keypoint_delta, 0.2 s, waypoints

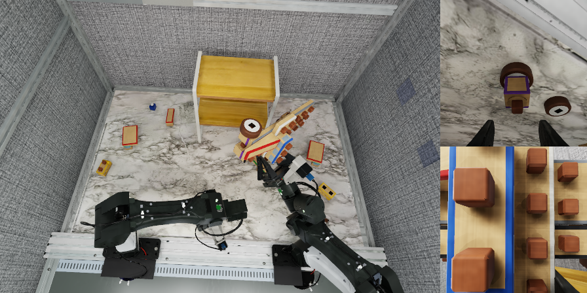R 151 637 330, -51 -46 73, 75 18 63, 63. L -28 885 203, -11 97 21, -89 0 -46, 45. Camera 981, 2 88 48, 100 -2 0

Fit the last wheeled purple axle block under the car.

R499498498532501522469486471 L499505500490498498505499507
